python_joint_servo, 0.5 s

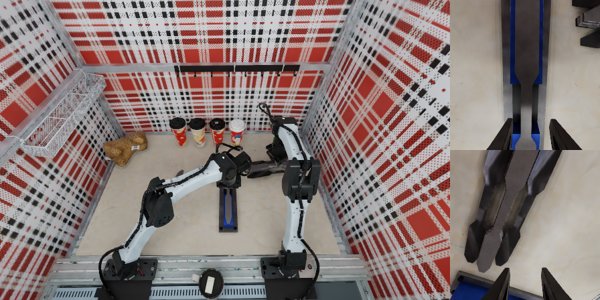R joints 0 126 121 -86 5 60, 422 -315 131, -2 -8 -100, -86 -50 6, 34. L joints -55 133 125 -70 -14 -54, 321 -85 108, 32 -3 -95, -1 -100 3, 38. Camera -131 -67 883, 64 0 -76, -1 -100 -1
right.servo_j([0.004, 2.203, 2.115, -1.498, 0.085, 1.049])
right.gripper.move(0.034)
left.servo_j([-0.962, 2.328, 2.190, -1.217, -0.250, -0.935])
left.gripper.move(0.038)

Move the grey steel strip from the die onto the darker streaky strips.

right.servo_j([0.195, 2.030, 1.907, -1.438, 0.056, 0.884])
right.gripper.move(0.035)
left.servo_j([-0.854, 2.007, 1.766, -1.115, -0.213, -0.737])
left.gripper.move(0.028)
